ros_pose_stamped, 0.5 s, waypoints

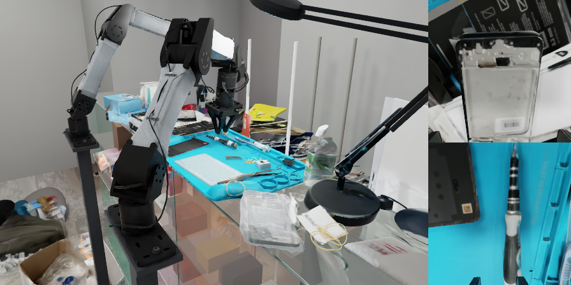R 379 5 56, 0 17 -98, 99 12 2, 28. L 387 282 88, -5 -10 -99, -92 39 1, 92. Camera -141 -825 371, 48 81 -34, 86 -51 0
right_pose: {position: {x: 0.3795, y: 0.0055, z: 0.0564}, orientation: {x: -0.659, y: -0.747, z: -0.065, w: 0.057}}
right_gripper: {position: 0.0278}
left_pose: {position: {x: 0.3874, y: 0.2823, z: 0.0882}, orientation: {x: 0.550, y: -0.833, z: 0.025, w: 0.049}}
left_gripper: {position: 0.0918}

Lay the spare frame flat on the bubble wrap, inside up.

right_pose: {position: {x: 0.3823, y: 0.0176, z: 0.0528}, orientation: {x: -0.657, y: -0.749, z: -0.067, w: 0.059}}
right_gripper: {position: 0.0277}
left_pose: {position: {x: 0.3932, y: 0.2865, z: 0.0855}, orientation: {x: 0.543, y: -0.838, z: 0.018, w: 0.042}}
left_gripper: {position: 0.0920}
